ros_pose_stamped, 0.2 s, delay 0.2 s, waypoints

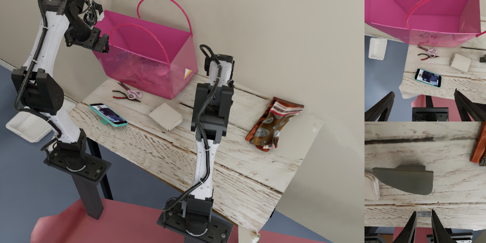R 348 -120 117, -2 1 -100, -5 -100 -1, 21. L 270 307 323, 48 3 -88, 9 -100 1, 92. Camera -449 -423 1064, 58 31 -75, 48 -88 1
right_pose: {position: {x: 0.3484, y: -0.1203, z: 0.1168}, orientation: {x: -1.000, y: 0.023, z: 0.010, w: 0.003}}
right_gripper: {position: 0.0208}
left_pose: {position: {x: 0.2704, y: 0.3070, z: 0.3230}, orientation: {x: -0.967, y: -0.047, z: -0.249, w: 0.005}}
left_gripper: {position: 0.0918}

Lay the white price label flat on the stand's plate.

right_pose: {position: {x: 0.3608, y: -0.1125, z: 0.1064}, orientation: {x: -0.999, y: 0.040, z: 0.001, w: -0.001}}
right_gripper: {position: 0.0151}
left_pose: {position: {x: 0.2705, y: 0.3070, z: 0.3231}, orientation: {x: -0.967, y: -0.047, z: -0.249, w: 0.005}}
